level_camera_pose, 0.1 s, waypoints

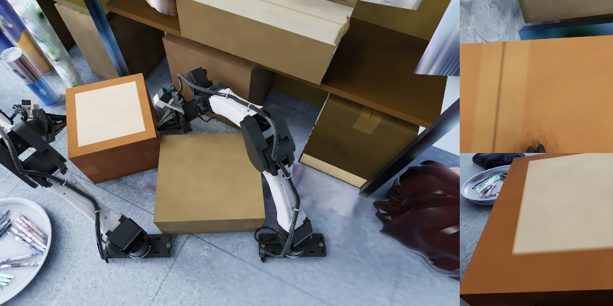R -210 725 496, -89 30 -35, -32 14 94, 0. L -521 753 546, 60 40 69, 37 -91 20, 0. Camera 890, 1 87 49, 100 -1 0
R448681374411530465468514594000 L370688387560540569537409520000

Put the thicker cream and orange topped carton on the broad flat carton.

R446681373411530465468515593000 L371689387560539570536409521000
